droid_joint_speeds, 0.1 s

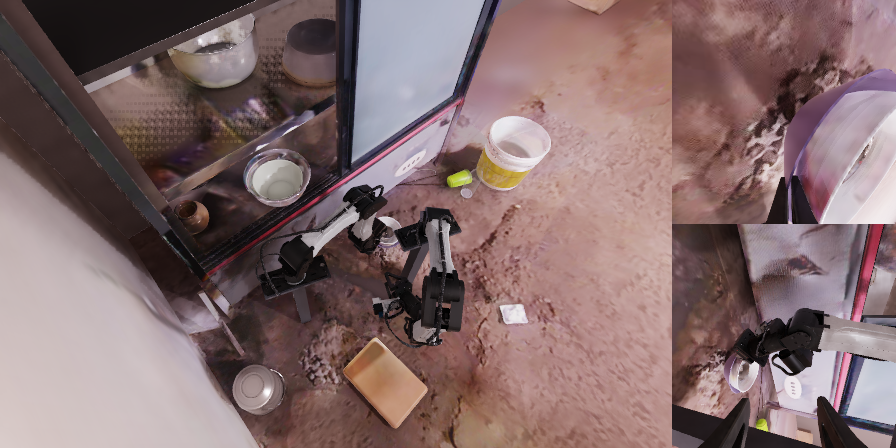R joints 152 165 73 -67 39 81, -69 -72 308, 94 21 -27, 28 -1 96, 51. L joints -65 183 83 39 -3 -95, 184 -150 84, 25 -43 -87, 43 -75 50, 3. Camera -445 258 1488, 48 -18 -86, -35 -94 0

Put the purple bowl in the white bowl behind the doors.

[-0.06, -0.10, -0.06, 0.07, 0.06, 0.02, 0.47, 0.01, -0.23, -0.08, 0.22, 0.00, -0.02, 1.00]
